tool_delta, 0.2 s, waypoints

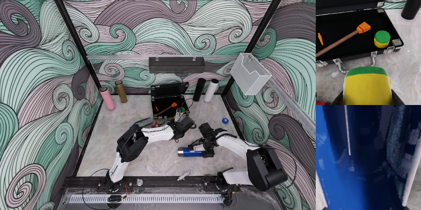R 296 843 313, -1 100 0, -2 0 100, 65. L 133 747 495, 9 56 82, 100 -1 -10, 50. Camera 876, 0 76 65, 100 1 0

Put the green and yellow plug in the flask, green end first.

R500500500500500500485 L496488468484498514490
